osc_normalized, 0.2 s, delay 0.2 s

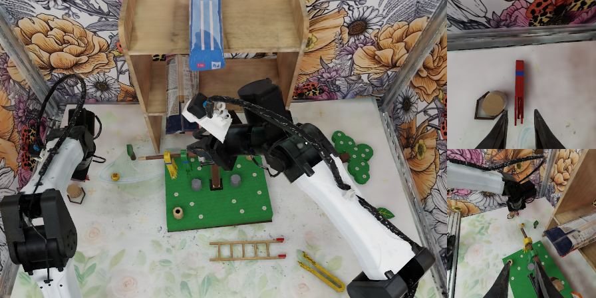R 365 58 355, 29 82 -50, 94 -34 0, 30. L 462 431 72, 15 49 -86, 99 -13 10, 30. Camera -8 14 926, 53 -2 -85, -2 -100 1

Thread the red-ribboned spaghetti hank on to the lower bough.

[0.000, 0.000, 0.000, 0.000, 0.000, 0.000, 0.36, 0.005, 0.036, -0.062, 0.000, 0.010, 0.003, 0.36]
